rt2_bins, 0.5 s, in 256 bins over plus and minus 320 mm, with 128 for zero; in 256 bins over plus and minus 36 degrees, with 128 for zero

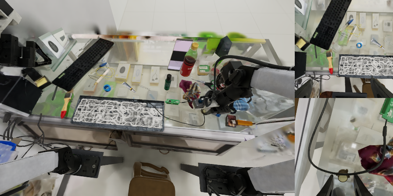R 274 -232 25, -10 31 -95, 96 29 0, 31. L 269 361 308, 47 3 -88, 2 -100 -2, 92. Camera 50 -9 555, 45 8 -89, 10 -99 -4

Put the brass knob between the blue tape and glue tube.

0 128 128 128 128 128 128 168 128 128 128 128 128 128 0
